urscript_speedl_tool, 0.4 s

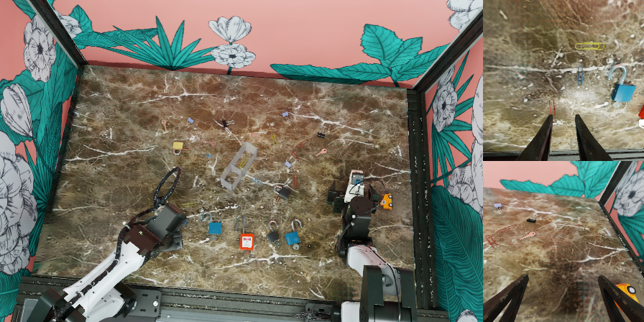R 332 1165 289, 19 52 83, 98 -11 -16, 97. L -197 1178 137, 11 98 16, 98 -13 13, 31. Camera 1226, 0 95 30, 100 0 0

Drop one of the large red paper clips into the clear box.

speedl(in_tool([0.000, 0.000, 0.000, 0.00, 0.00, 0.00]), a=5) # right
rq_move(0) # right
speedl(in_tool([0.002, 0.001, -0.001, 0.01, 0.00, -0.01]), a=5) # left
rq_move(171) # left
